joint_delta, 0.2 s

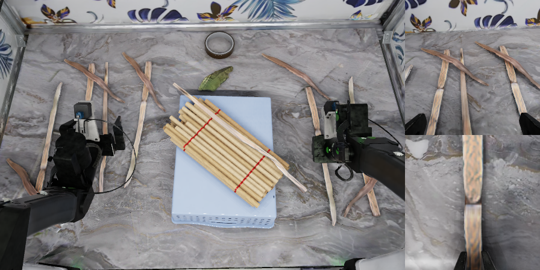R joints 0 93 44 -16 1 0, 338 -305 15, 41 0 -91, 1 -100 1, 15. L joints -8 90 22 48 -7 0, 389 269 92, 93 -2 -36, -3 -100 -3, 94. Camera 11 12 838, 41 0 -91, -1 -100 -1

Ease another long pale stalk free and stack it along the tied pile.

R500450469486498496485
